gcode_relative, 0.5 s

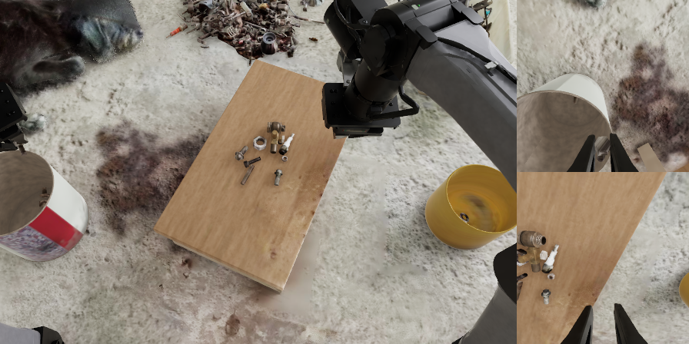R 345 -134 199, 15 8 -99, 4 -100 -8, 22. L 330 384 201, 19 4 -98, 55 -83 8, 15. Camera 2 -3 723, 46 1 -89, 0 -100 -1

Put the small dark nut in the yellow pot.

T1 G91 G1 X-6.6 Y50.7 Z-14.9 A-0.2 B1.5 C3.1 S20.9
T2 G91 G1 X-24.0 Y24.1 Z-45.6 A3.2 B0.7 C-6.5 S10.2
